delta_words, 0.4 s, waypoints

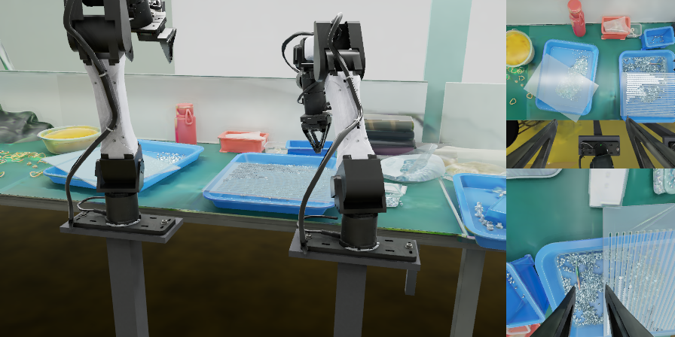R 172 331 1225, 12 99 -7, -31 -3 -95, 38. L -243 94 1163, 10 88 46, 97 1 -23, 92. Camera 418, 0 30 95, 100 0 0

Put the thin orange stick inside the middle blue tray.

R right 87 up 5 near 49 tipnear 2 cw 2 tipright 9 open 24 L right 0 tipaway 0 open 1
